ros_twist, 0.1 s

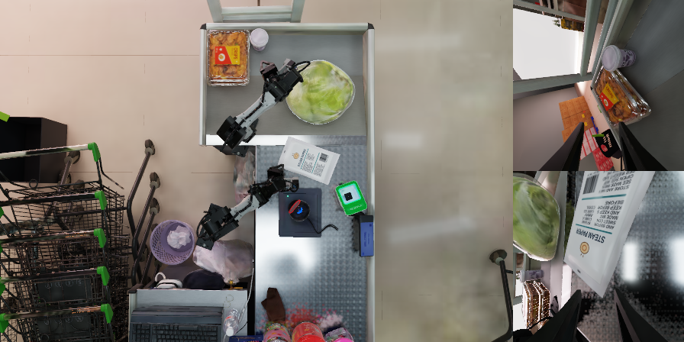R 220 136 41, 21 68 -70, 33 -73 -61, 44. L -9 524 180, -63 56 -54, 43 -33 -84, 46. Camera 159 61 1976, -3 2 -100, 94 35 -2

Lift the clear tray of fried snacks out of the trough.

right_twist: {linear: {x: -0.042, y: -0.100, z: 0.200}, angular: {x: -0.19, y: -0.25, z: -0.09}}
right_gripper: {position: 0.045}
left_twist: {linear: {x: -0.025, y: -0.006, z: -0.006}, angular: {x: -0.02, y: 0.13, z: 0.02}}
left_gripper: {position: 0.046}
